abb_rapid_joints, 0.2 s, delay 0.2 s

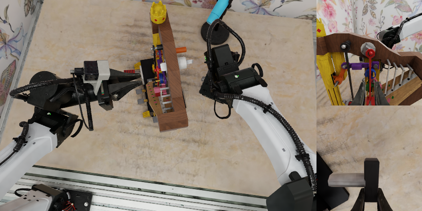R joints 24 114 92 -54 9 39, 406 -148 90, 28 -5 -96, -27 -96 -3, 18. L joints -13 84 43 47 58 -6, 338 79 286, 33 -94 6, -94 -33 0, 14. Camera 159 1 764, 25 4 -97, 13 -99 -1
T_ROB_R: MoveAbsJ [24.3,114.0,91.9,-54.1,9.1,39.3], vmax, fine, tool0;
T_ROB_R: g_MoveTo 17.7;
T_ROB_L: MoveAbsJ [-12.7,83.8,43.3,47.0,57.7,-5.6], vmax, fine, tool0;
T_ROB_L: g_MoveTo 13.9;

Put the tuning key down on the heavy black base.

T_ROB_R: MoveAbsJ [24.0,118.7,91.0,-51.8,9.2,43.6], vmax, fine, tool0;
T_ROB_R: g_MoveTo 4.0;
T_ROB_L: g_MoveTo 13.5;
